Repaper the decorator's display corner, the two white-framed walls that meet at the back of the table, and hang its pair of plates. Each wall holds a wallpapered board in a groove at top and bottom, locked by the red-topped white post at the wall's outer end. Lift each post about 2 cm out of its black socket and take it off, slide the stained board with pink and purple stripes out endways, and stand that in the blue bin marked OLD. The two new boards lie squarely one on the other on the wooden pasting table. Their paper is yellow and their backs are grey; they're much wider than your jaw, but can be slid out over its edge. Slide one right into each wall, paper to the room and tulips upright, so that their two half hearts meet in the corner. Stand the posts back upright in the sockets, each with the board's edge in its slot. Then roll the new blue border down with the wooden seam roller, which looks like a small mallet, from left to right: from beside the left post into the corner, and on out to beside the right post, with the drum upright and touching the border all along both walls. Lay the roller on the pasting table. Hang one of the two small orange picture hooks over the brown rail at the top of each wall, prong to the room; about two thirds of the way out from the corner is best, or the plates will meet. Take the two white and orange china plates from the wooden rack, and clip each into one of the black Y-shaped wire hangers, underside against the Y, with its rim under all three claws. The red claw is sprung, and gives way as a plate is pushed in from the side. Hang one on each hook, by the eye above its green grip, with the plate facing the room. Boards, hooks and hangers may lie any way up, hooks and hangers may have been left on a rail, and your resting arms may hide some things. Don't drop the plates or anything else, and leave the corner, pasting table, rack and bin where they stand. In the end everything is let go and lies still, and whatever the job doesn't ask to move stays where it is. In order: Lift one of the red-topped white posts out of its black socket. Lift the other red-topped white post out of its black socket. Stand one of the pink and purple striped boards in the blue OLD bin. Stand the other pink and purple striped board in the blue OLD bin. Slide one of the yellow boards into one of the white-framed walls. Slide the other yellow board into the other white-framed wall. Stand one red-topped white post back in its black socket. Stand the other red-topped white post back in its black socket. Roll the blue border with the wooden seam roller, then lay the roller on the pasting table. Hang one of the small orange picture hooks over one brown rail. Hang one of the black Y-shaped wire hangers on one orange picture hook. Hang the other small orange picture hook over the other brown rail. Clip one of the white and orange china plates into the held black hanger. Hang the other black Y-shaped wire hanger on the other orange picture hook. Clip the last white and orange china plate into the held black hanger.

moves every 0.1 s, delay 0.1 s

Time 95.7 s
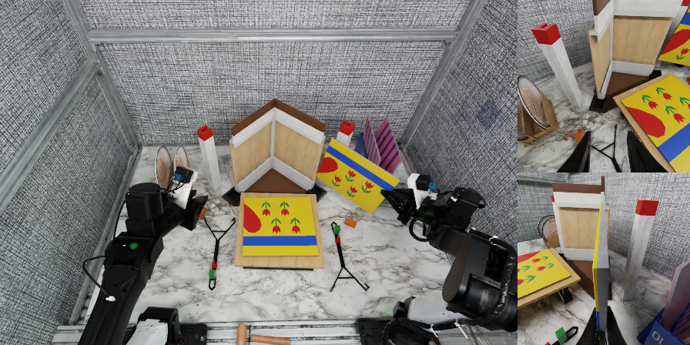C548 R587663375426503567567497574006 L460648362543544579588502452035

R498507506499503500495
R499504508500503500495
R500504507500503500495
R500505509500503500495
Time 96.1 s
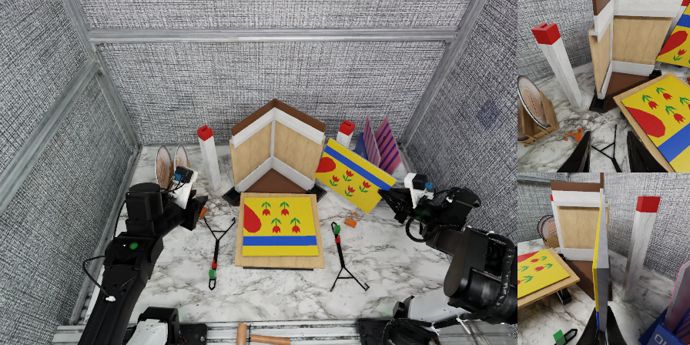C548 R586664377426503567567497574006 L460648362543544579588502452035

R501504509501503500495
R501502508501503499495
R502503506501504499495
R502504504501504499495
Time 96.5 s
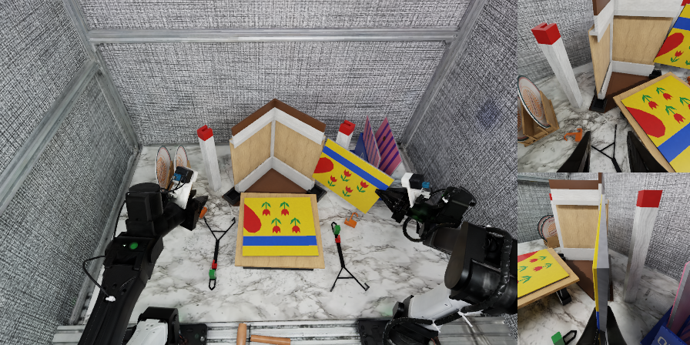C548 R586666378425503566566499575006 L460648362543544579588502452035

R501506504500504499495
R501508503500503500495
R501510503500504500495
R501512502500504500495
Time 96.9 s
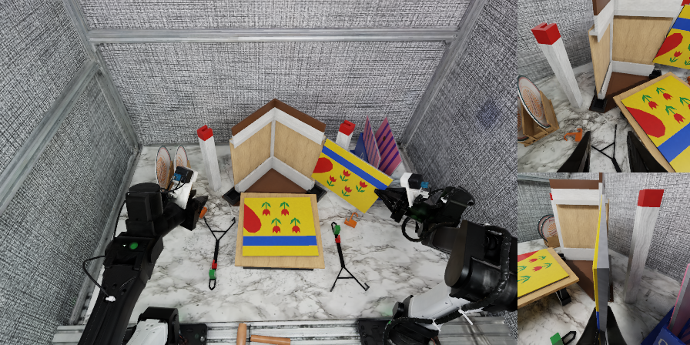C548 R585667379425503566566499575006 L460648362543544579588502452035

R501511502500504499495
R500509502500504499495
R500509503500504499495
R500510502499504500495
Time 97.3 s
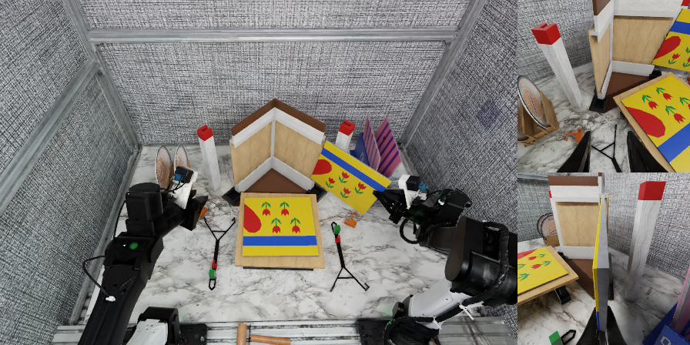C548 R585669379425503566566499575006 L460648362543544579588502452035

R500511501498503500495
R499510500498503501495
R499508500498503501495
R500507500498503501495
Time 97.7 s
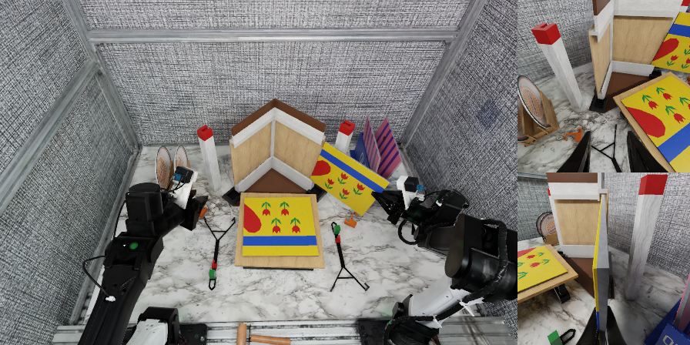C548 R584671379425503566566500575006 L460648362543544579588502452035

R500505500499503500495
R500504500
R501504500
R501504500
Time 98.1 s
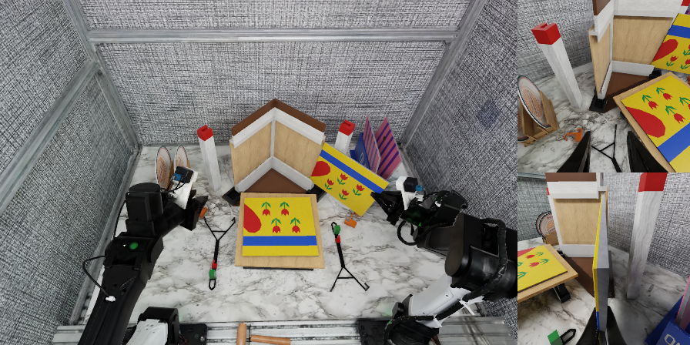C548 R584672379425503566566500575006 L460648362543544579588502452035

R501503500
R500503500
R501503501
R501502501
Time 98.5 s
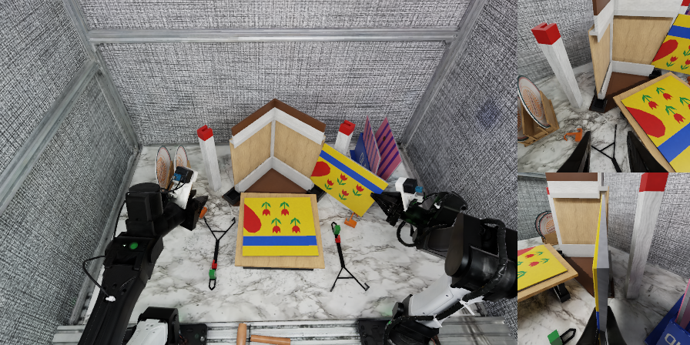C548 R584672379426503567567500574006 L460648362543544579588502452035

R501502501
R501502501
R501502501
R501502501
R501502501
R501502501
R501502501
R501502501
R501502501
R501502501
R501502501
R501502501
R501502501
R501502501
R501502501
R500500500500500500495
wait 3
R500499502500501500495
R500499505500502500495
R499497507499503499495
R499495508499503499495
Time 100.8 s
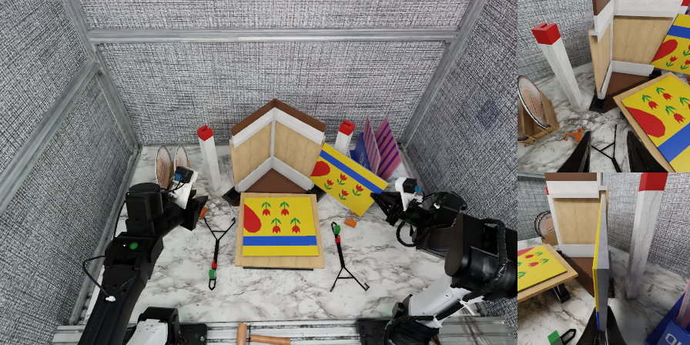C548 R584672379426503567567500574006 L460648362543544579588502452035

R499493509500503499495
R501492508500503499495
R500492508500503497495
R498491508500503497495
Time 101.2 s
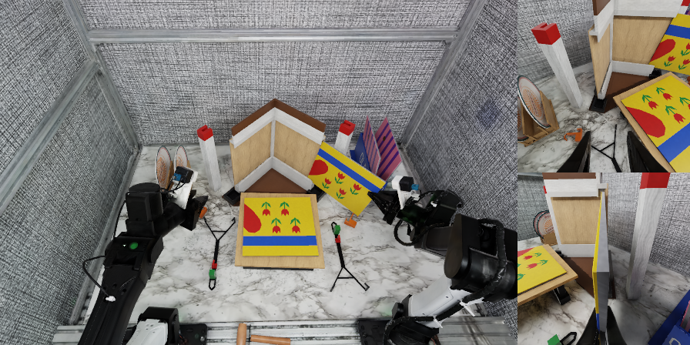C548 R582672380426505567568501574006 L460648362543544579588502452035

R498492508500503497495
R499492508500502497495
R499491507500502497495
R499490506500502497495
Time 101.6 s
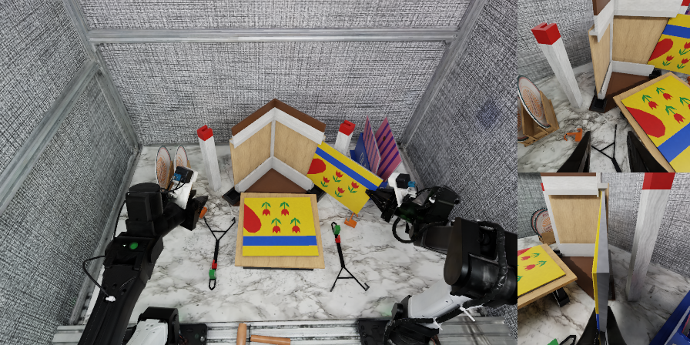C548 R580671382427507568568500573006 L460648362543544579588502452035

R498489506500502497495
R498489506500502497495
R498488507
R500489506
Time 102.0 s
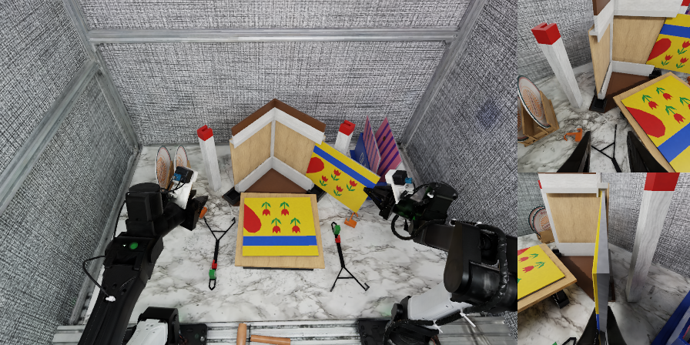C548 R579669383428510568569500573006 L460648362543544579588502452035

R500489506
R499488507502501498495
R498487508502501498495
R497486508502501498495
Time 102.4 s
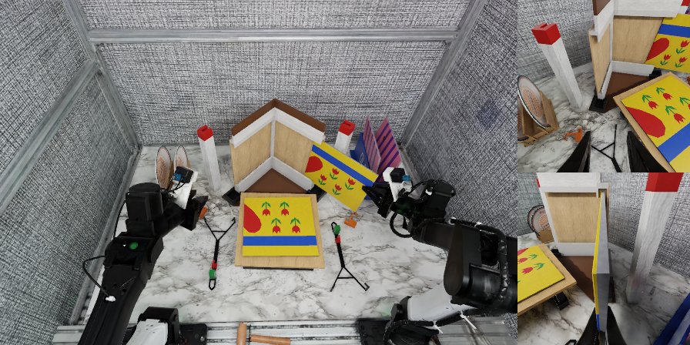C548 R577669384428512568569500573006 L460648362543544579588502452035

R497485508502501498495
R497485507502501498495
R498484507502501498495
R498484507503500498495
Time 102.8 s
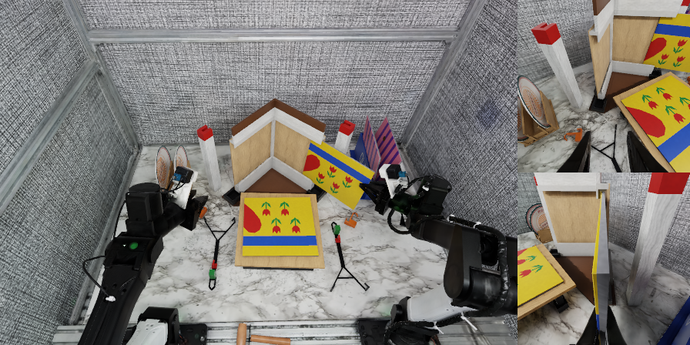C548 R576668385428514568569500573006 L460648362543544579588502452035

R497483508503500498495
R497483508503500498495
R497483509504500498495
R497483508504500499495
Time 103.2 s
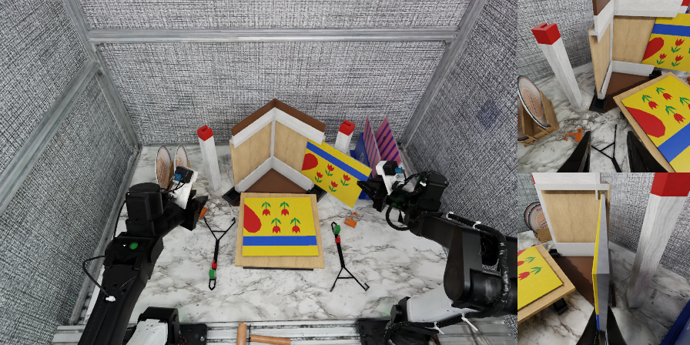C548 R574667387428516568569500573006 L460648362543544579588502452035

R497483509505501499495
R497484511505501500495
R497484512506501500495
R499484511506500501495
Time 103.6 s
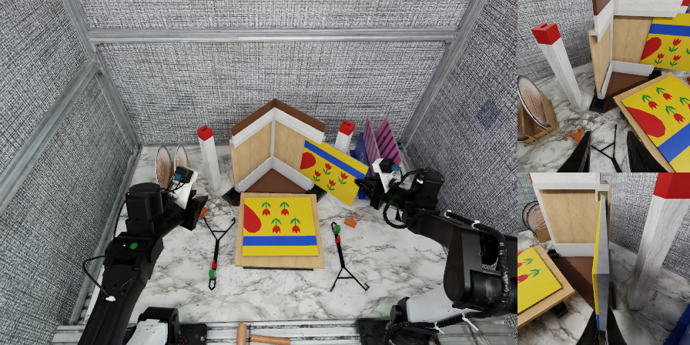C548 R572666388429517568569500572006 L460648362543544579588502452035

R499484512506500501495
R499484512506500501495
R498483512506500501495
R498483512506501500495
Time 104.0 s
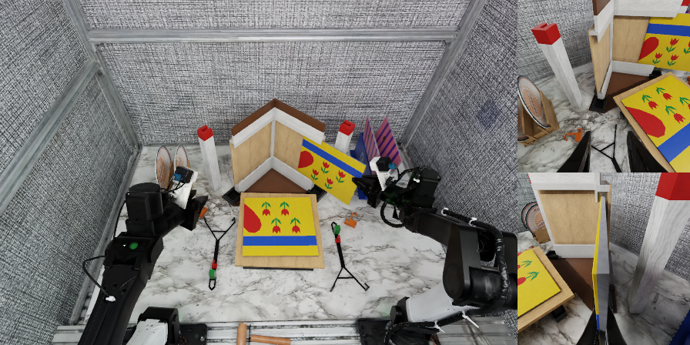C548 R570666390429517568569500572006 L460648362543544579588502452035

R497483513506501501495
R497484513506501501495
R497484513506500501495
R497483513506500501495
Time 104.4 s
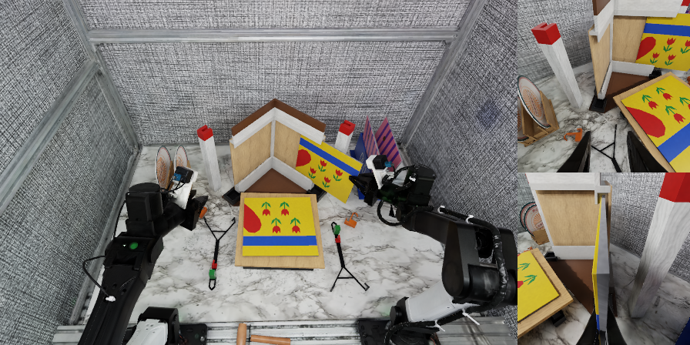C548 R568666391429517568569500572006 L460648362543544579588502452035

R498483513506500501495
R497483513506501501495
R497483513507501501495
R498483512507501501495
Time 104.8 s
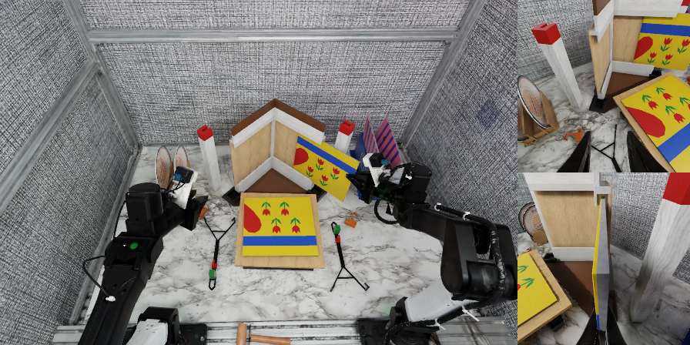C548 R566666393429517568569500572006 L460648362543544579588502452035

R498483513507501501495
R497483513506500501495
R497483513506500501495
R497483513506501501495
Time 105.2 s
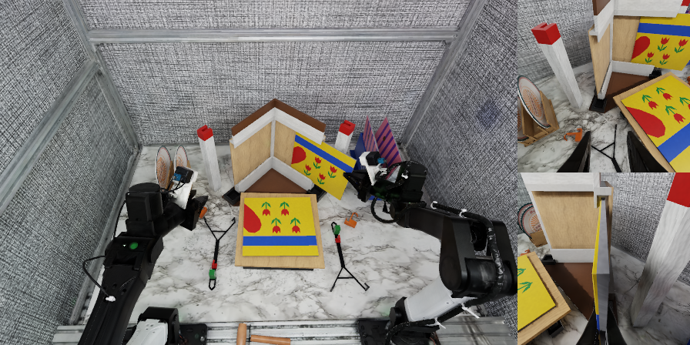C548 R564666395429517568569500572006 L460648362543544579588502452035

R497483513506501501495
R498483513507501501495
R498483513507500501495
R498483513507500501495
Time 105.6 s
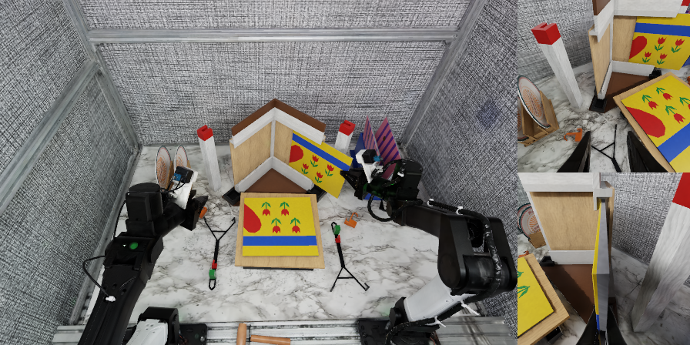C548 R562666397429517568569500572006 L460648362543544579588502452035

R497483513507501501495
R497483513507501501495
R497483514507501501495
R497483514507501501495
